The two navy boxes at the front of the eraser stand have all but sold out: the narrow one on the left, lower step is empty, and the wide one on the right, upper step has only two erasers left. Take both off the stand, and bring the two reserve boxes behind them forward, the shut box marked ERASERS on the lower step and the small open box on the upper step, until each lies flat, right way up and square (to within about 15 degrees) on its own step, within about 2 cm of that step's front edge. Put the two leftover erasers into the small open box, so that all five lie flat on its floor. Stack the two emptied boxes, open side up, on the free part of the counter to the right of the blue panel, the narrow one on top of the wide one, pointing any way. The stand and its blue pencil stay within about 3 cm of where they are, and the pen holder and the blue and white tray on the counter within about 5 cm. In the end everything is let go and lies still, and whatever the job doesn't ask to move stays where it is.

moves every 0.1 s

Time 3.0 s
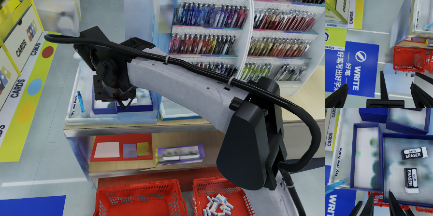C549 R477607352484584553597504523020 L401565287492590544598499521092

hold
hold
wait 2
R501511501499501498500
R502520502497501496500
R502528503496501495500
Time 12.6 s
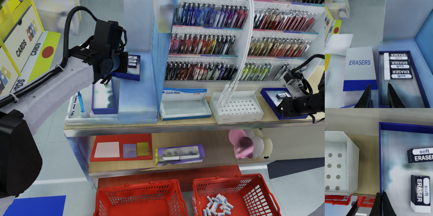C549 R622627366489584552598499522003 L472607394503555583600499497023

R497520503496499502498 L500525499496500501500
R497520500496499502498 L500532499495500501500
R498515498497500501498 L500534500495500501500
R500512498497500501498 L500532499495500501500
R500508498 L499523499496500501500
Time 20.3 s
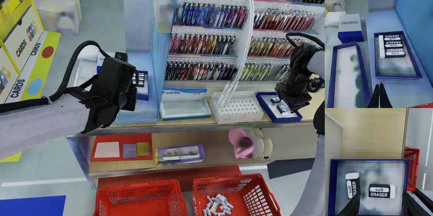C549 R635627371540591511522502403060 L482610358509560580599500489000

L512490512496542504500
L518487512496545503500
L522486513497546502500
L521495513497546502500
L520508511496546502500
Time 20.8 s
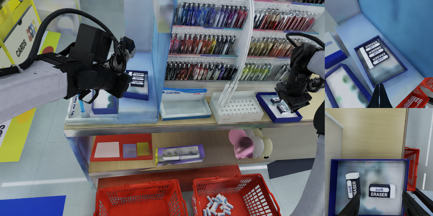C549 R635627371540591512522503403060 L485604362540567562583503444000

L519514512497540501500
L520512514499534499500
L523512517501524498500
L526515519502516497500
L518516513501510497500
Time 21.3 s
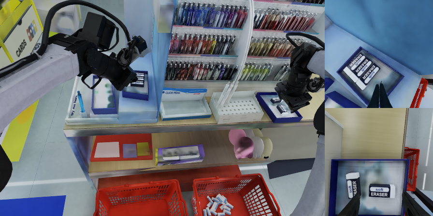C549 R635626371540591512522503403060 L492606368555569547562503422000

L510516505499507498500
L506513501498505498500
L505509501498504498500
L505510501498504498500
L505512501498504498500
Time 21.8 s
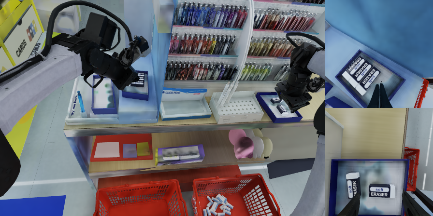C549 R635626371540591512522503403060 L493607369557568545560503420000

L503513500498503498500
L502509500498502499500
L501502500
hold
L500498501
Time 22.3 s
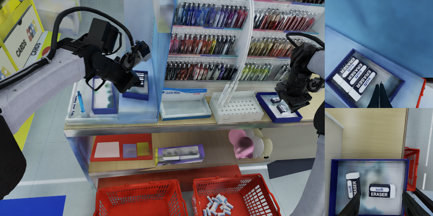C549 R635626371540591512522503403060 L494610369559569542558500418000

hold
hold
hold
L499502500
hold
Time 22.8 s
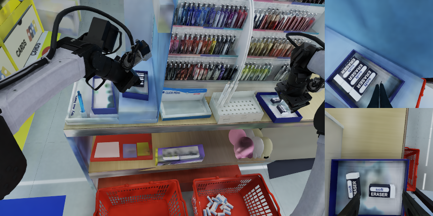C549 R635626371540591512522503403060 L494609369559569542558501418000

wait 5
L495505502
L490509505499499500500
L491514504498499501500
L491517504497499501500
L492516504497499501500
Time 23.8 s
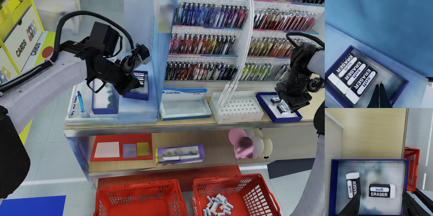C549 R635626371540591512522503403060 L494614369558570540558499418000

L493513503
L493507503
L493503503
L492504501
L492504502
L492504501
L492504501
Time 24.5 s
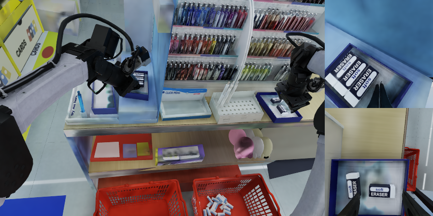C549 R635626371540591512522503403060 L493616370558571540558499418000

L493504501
L496501500
hold
L501499499
L501498499
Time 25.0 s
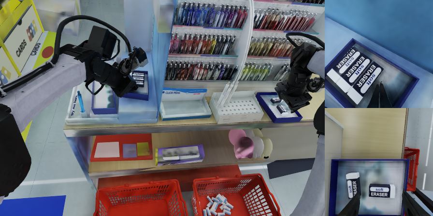C549 R635626371540591512522503403060 L492617370558571540558499419000

L501498499
L501498499
L501498499
L501498499
L501498499
L501498499
L501498499
L500498496500503499500
L500498492500507499500
L500499488500513499500
L500498486500517499500
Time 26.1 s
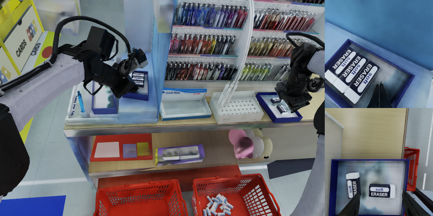C549 R635626371540591512522503403060 L492617367561571535552497415000

L501497485501520498500
L503499488504522497500
L504503489504521497500
L503505489504520497500
L506506489503515497514
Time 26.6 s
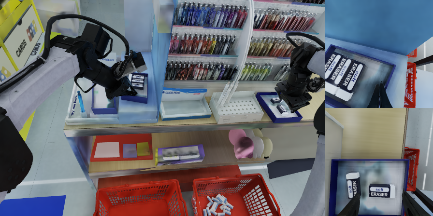C549 R635626371540591512522503403060 L492614361569570519530496405002

L508507491503510498507
L507508492501505499508
L504508492
L502508493498500501511
L502509495498499501508
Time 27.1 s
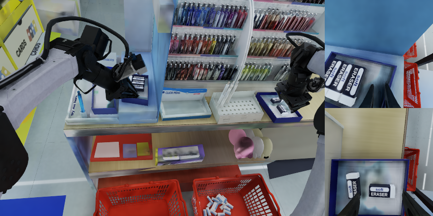C549 R635626371540591512522503403060 L493614360572567519525500403016

L501509495497499501509
L501509497496498501506
L501509497496498501500
L501509497496499502500
L500509497497499502500
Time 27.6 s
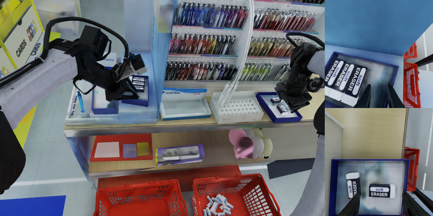C549 R635626371540591512522503403060 L493614359572567519526500403023

L500508499
L500508499
L500508498
L500508499
L500508499
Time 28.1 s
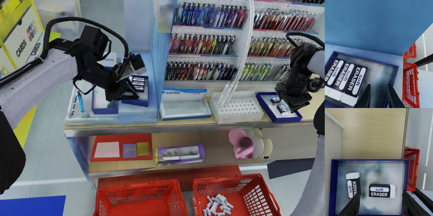C549 R635626371540591512522503403060 L493614359572567519526499403023

L500507499
L500507499
L501507499
L501507499
L501506499
L501506499
L501506499
L500506499
L500506499
L500506499
L501505500
L500506499
L500506499
L501505499
L500506503498496501486
L500506507498493502486
L499506509499491502484
L498505511499491502491
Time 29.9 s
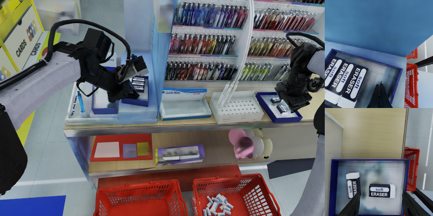C549 R635626371540591512522503403060 L494616360570568521531497405000

L497502508499493501500
L497501505500495501500
L497501505501497501500
L497500503
L497500503
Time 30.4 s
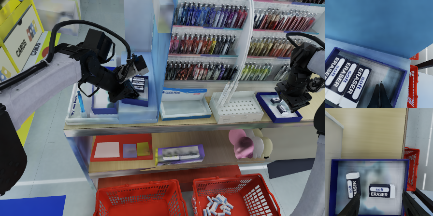C549 R635626371540591512522503403060 L494617361569568523534497406000

L497500503
L497500503
L497500504
L497500503
L497500504
L497500503
L497500503
L497500503
L497500503
L497500503
L497500503
L497500503
L494500502501500501500
L492500500501502501500
L492500497501503501514
L493499496501505501507
L493500494500504501506
L494500495501504500500
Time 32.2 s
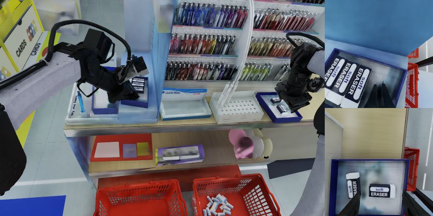C549 R635626371540591512522503403060 L493617360569569522531498405007

L494499497501502500511
L494500498500502499509
L495500499500501499510
L495500499500501499507
L495500499499501499510
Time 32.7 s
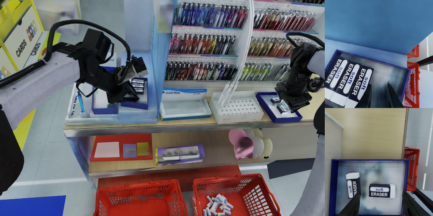C549 R635626371540591512522503403060 L493617360569569522531500405023

L496500499499501499507
hold
hold
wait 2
R499510499499503501500 L502500498499499499500
R499520499498505502500 L504500497500496499500
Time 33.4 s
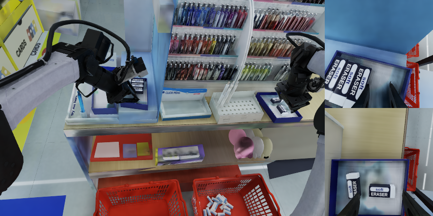C549 R635626371540591512522503402060 L493617359569569522531500405027

R498527498497505503500 L502501497499493499500
R498534496495504503500 L500502497497492500500
R498534496494502503500 L501501498497493500500
R498530497495501503500 L501501499498496501500
R498524498496501502500 L502501499498497501500
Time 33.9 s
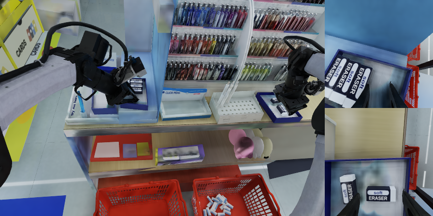C549 R635630371540591510519502402060 L492617359569568526536498407027

R498521498496501502500 L502500500
R498521498496501502495 L502500500500498501492
R498521498496501502495 L502500500500499501492
R499513500498501501489 L502500499500499501490
R500500502501501500491 L501500501501500501494
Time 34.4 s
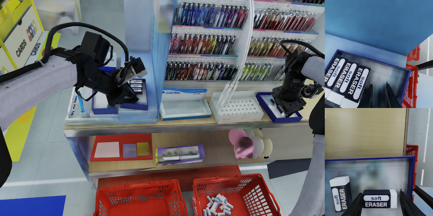C549 R635634370539592507518500402050 L492617359568569526538498407016

R500495502501500500484 L501488501503500500500
R500493502502500500488 L501475501505500499500
R501481504504500499490 L501467501506500499500
R501469506507500498490 L501460501508500498500
R502459507509500497490 L501461502508500497500
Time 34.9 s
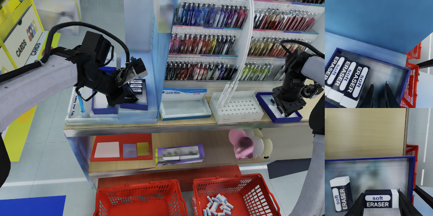C549 R635633370539592507518500402047 L492617358566571526539498408014

R502449508511500497490 L502462503508501496500
R502451507511500497490 L502462505508501496500
R502457506509500497490 L503462505508501495500
R501467504507500498490 L503462505508501495500
R501474504506500498490 L503462505508501495500
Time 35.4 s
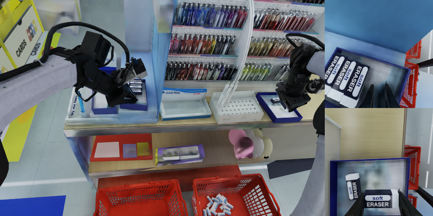C549 R635627372540591512518504402047 L492616357565571527539499408014

R501475504505500498490 L503463505508501496500
R501475503505500498490 L503467505507501496500
R501476503505500498490 L502476505505501496500
R501481503504500498490 L502486504503501497500
R501490502 L502493503
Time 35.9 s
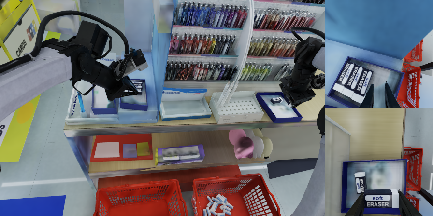C549 R635621372541590516518509402047 L492609358567568530538503408014

L502496502
R501502500 L501498502
R501502500
R501502500
R501502500 L500503500
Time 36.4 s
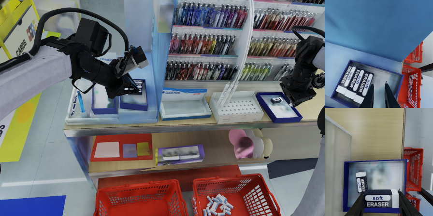C549 R636620372541590516518509402047 L493607359569566530538503407014

R501502500 L500503500
R501502500 L500503500
R500502500 L499503500
R500503500 L499504500
R500503499 L500504500
R501503499 L500504500
R488498490498495500490 L493500496500492499504
R475493481497489498490 L487496493501484499500
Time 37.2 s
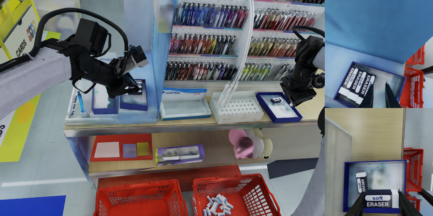C549 R635621371542590516519508402047 L493607359569564534540505409017

R461484463496481497490 L476491484499473498511
R449471455496474495490 L468480483500465498509
R441466452496470494490 L465477482499460498512
R439470454495468494490 L464481483498457497508
R435482457495469495490 L463487483498455497511
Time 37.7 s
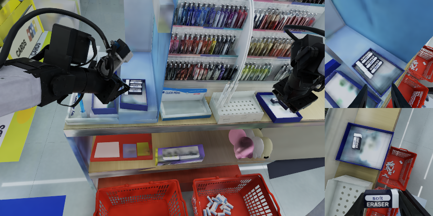C549 R614609354540588526549504413047 L483598353553558561573505432035

R432490460496470496490 L460491484498454497508
R428496466497473497490 L457491485499453497512
R426499471498475498490 L455488485501453497509
R425502474499476498490 L452487485502452497512
R426505473499478498490 L451487485503452498508
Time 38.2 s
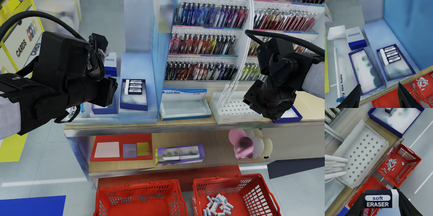C549 R583604344531586540577501437047 L472591347520556580597500476054

R428504472499479499490 L439488481502460499514
R429504472499480499490 L428489477501469500511
R430505472499481499490 L420489473499482501516
R430505472499482499490 L412488474499490502511
R431505472499482499490 L418493474497497502514
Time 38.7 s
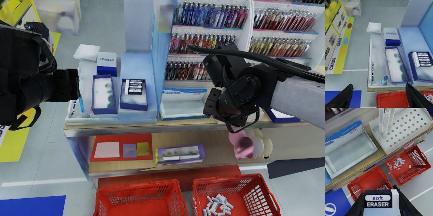C549 R551603335518586549594501465047 L444583339496555584600497507079

R431504475500483499490 L432499474496504503510
R429502479501483499490 L451505478495507503510
R427502481501482499490 L464508481495508503505
R428503481501482498490 L482510487495507502500
R428503480501482498490 L493511490496505502500
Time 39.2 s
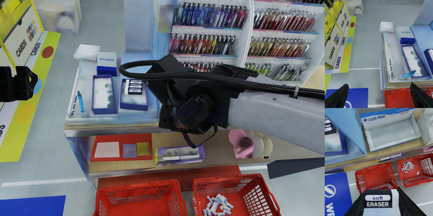C549 R519602326503584554600501493047 L426581334499557582600497504090

R427503485501480498490 L498511493497503502500
R426503490501477498490 L497511493497501502500
R437505516499484498490 L495511493497500502500
R447506538497491499490 L494511493497500502500
R467510557495497500490 L494508495498499502500
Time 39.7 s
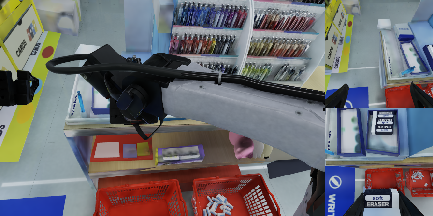C549 R491600332491583555599502512047 L426583333500558581600498501090

R485513567494501500490 L496504497
R496516564494502500490 L498502498
R496519555495501501490 L498500499
R494524538495498500490 L498501500
R494527529495496499490
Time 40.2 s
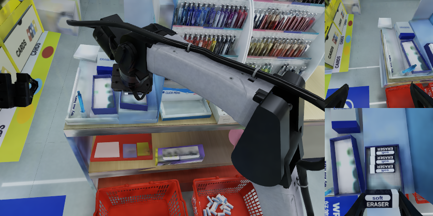C549 R490603357493584554600505505047 L426583332500558581600499501090

R496523515495496499490
R497518506496496499490
R498513500497497499490
R497512500497497499490
R498511500497498500490
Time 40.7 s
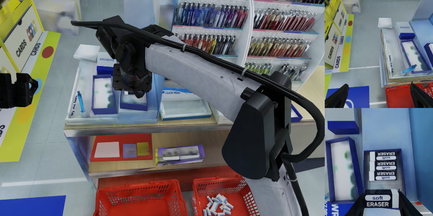C549 R489605359493585552600504507047 L426583332500558581600499501090

R498511500497498500490
R499512500497498499490
R499510500
R500506501
hold
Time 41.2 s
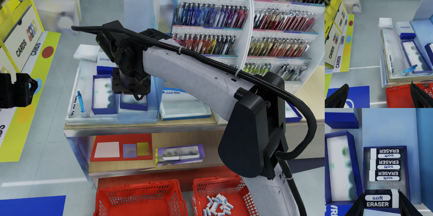C549 R489609359493587549600503509047 L426583332499558581600499501090

R500497501
R501497501
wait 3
R501509499499501499490
R501519500497501498490
R502525499496501497490
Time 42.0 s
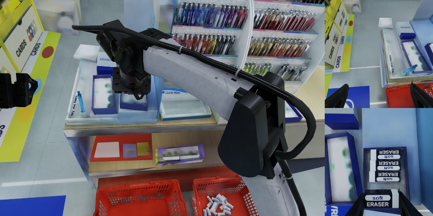C549 R489610360493587549600503508047 L426583332499558581600499501090

R502530499496501496490
R501523499497501497490
R501515499498501498490
R501510499
R501508499
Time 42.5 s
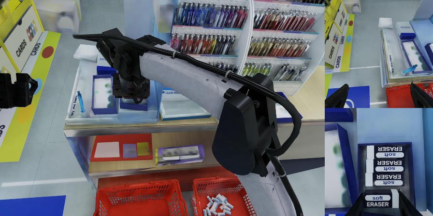C549 R489614360495588547600501508047 L426583332499558581600499501090

R501507499
R501507499
R501507499
R501506499
R501504499
R501503499
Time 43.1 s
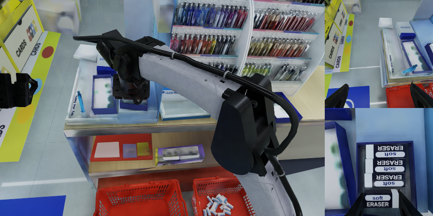C549 R489615360496588546600501508047 L426583332499558581600499501090

R501503499
R501503499
R501503499
R501502499
hold
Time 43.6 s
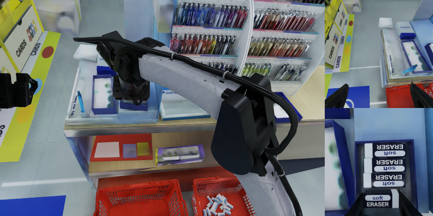C549 R489616359496589546600500507047 L426583332499558581600499501090

hold
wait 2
R502499502
R505499504500501499490
R507499505
R508498507
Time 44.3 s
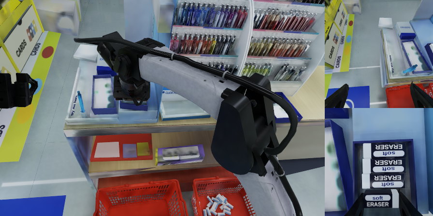C549 R490617359497589546600500507047 L426583332499559581600499501090

R508501506
R508504506499500498490
R507504505499500498504
R507504505
R507504505499500498514
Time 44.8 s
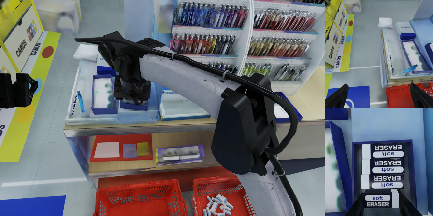C549 R490617360497589546600500507049 L426583332499559581600499501090

R507504505499500498508
R506490505501500500500
R503477503503499503500
R503469503504499504500
R503461502505499505500
